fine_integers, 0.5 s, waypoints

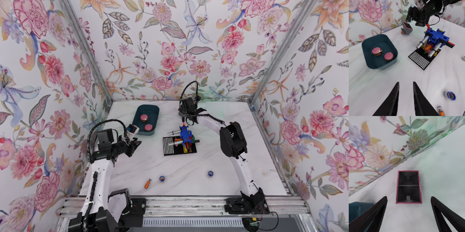R 571 -35 101, 77 0 -63, -33 -85 -41, 85. L 270 258 186, 64 -51 -57, -63 -78 0, 28. Camera -124 71 882, 63 -1 -77, 0 -100 1
57117,-3496,10111,-25454,7212,-12074,8532,27035,25798,18592,23978,-8394,12484,2843

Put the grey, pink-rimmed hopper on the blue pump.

56921,-3189,9325,-25461,7024,-11858,8565,27011,25807,18575,23994,-8383,12468,2881
